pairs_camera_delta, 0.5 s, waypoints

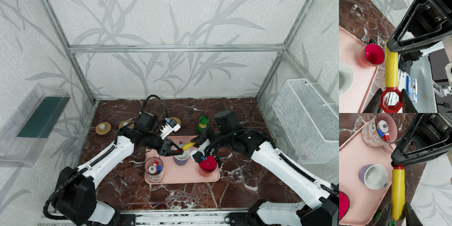R 107 125 738, -68 20 71, -47 -86 -21, 18. L 40 160 732, 90 38 24, 22 8 -97, 28. Camera 889, 0 -64 -77

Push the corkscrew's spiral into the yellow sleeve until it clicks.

R: position x=+2 y=-4 z=+1 rotation rx=+0.7 ry=+1.0 rz=+0.5 grip=-18 | L: position x=+2 y=-4 z=+1 rotation rx=+2.3 ry=-0.1 rz=-1.0 grip=-28
